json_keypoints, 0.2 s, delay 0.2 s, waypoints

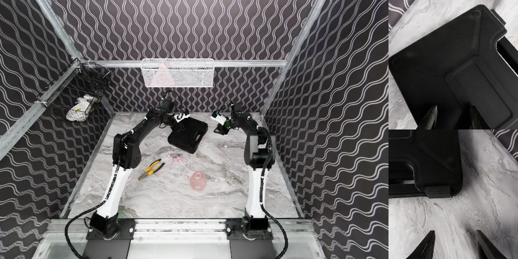R 542 -212 68, 35 53 -77, 86 -51 4, 50. L 546 18 80, 30 -52 -80, -87 -49 -1, 41. Camera -56 -62 799, 63 0 -78, 0 -100 0
{"right": {"points": [499.8, -276.0, 160.1, 512.2, -194.0, 66.5, 572.5, -229.8, 69.5]}, "left": {"points": [510.0, 80.1, 175.9, 519.6, 2.7, 79.7, 572.8, 32.7, 80.3]}}

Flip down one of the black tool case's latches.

{"right": {"points": [498.8, -268.2, 152.9, 502.5, -184.4, 60.3, 563.9, -217.1, 59.3]}, "left": {"points": [502.1, 80.8, 154.6, 503.0, 6.8, 55.2, 557.4, 36.7, 52.8]}}
